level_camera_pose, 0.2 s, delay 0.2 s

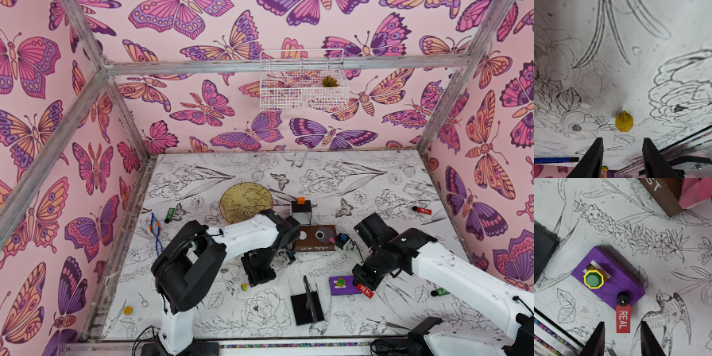R 245 796 303, -15 98 13, 68 1 73, 30. L -60 832 311, -30 95 -12, 38 0 -93, 36. Camera 887, -1 77 64, 100 2 0
R561699326485598513568501573030 L485708328470595488538500407036

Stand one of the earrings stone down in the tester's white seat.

R561699326485598513568501573031 L484708327468594487537500407037
